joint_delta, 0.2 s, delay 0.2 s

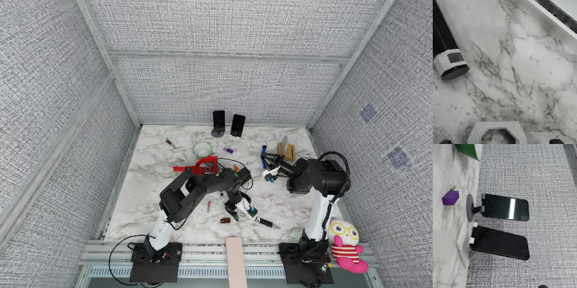R joints -3 124 40 87 -57 -88, 422 -185 113, 58 81 2, -2 -1 100, 26. L joints -52 119 78 -47 35 85, 155 -58 32, -43 -38 -82, -66 75 0, 67. Camera -100 82 882, 62 -2 -79, 0 -100 2

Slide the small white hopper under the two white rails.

R500500500500500500501 L496509488529501483501
